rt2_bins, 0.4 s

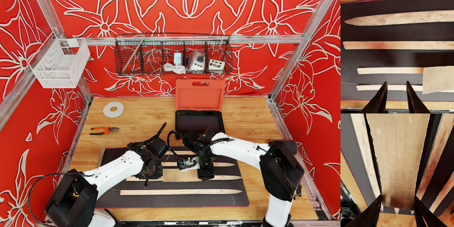R 224 -74 58, -6 -6 -100, 100 -1 -6, 58. L 216 163 66, 19 2 -98, 0 -100 -2, 37. Camera -124 69 875, 65 0 -76, -1 -100 -1

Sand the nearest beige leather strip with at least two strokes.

0 130 136 126 128 128 128 143 128 128 128 128 128 127 157
